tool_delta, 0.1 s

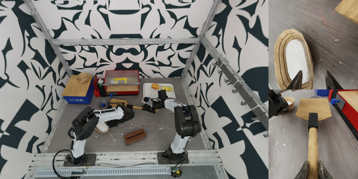R 73 795 455, -85 52 10, 12 0 99, 19. L -188 836 350, -59 78 18, 72 42 55, 41. Camera 884, 0 78 63, 100 0 0

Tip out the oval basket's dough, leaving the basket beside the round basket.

R500500500500500500481 L501499498499500499459
